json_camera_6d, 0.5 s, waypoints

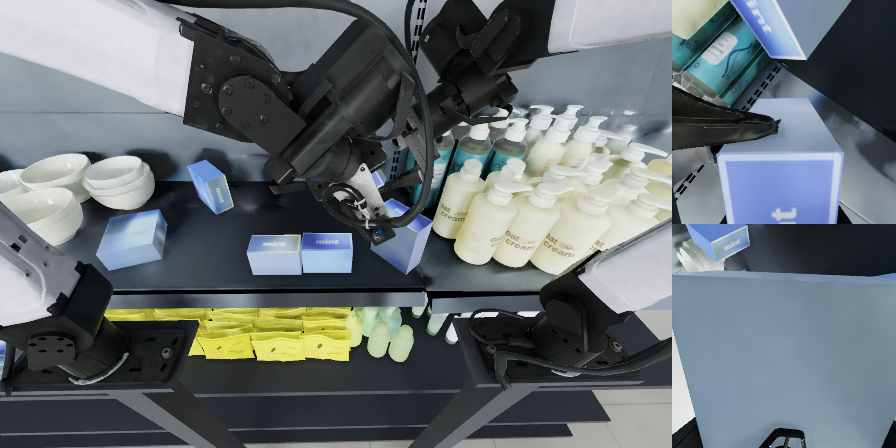R 44 -95 407, -80 49 34, 55 82 13, 92. L 30 -89 414, 30 -11 95, -82 47 31, 39. Camera 404, 1 -75 -66
{"right": {"position": [0.044, -0.095, 0.407], "rotation": [0.218, -0.290, 0.932, 0.554, 0.823, 0.126], "gripper": 0.092}, "left": {"position": [0.030, -0.089, 0.414], "rotation": [0.482, 0.874, -0.054, -0.823, 0.474, 0.313], "gripper": 0.039}}

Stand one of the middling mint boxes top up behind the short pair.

{"right": {"position": [0.073, -0.120, 0.391], "rotation": [0.225, -0.315, 0.922, 0.537, 0.830, 0.153], "gripper": 0.092}, "left": {"position": [0.031, -0.087, 0.412], "rotation": [0.476, 0.878, -0.060, -0.826, 0.469, 0.313], "gripper": 0.035}}
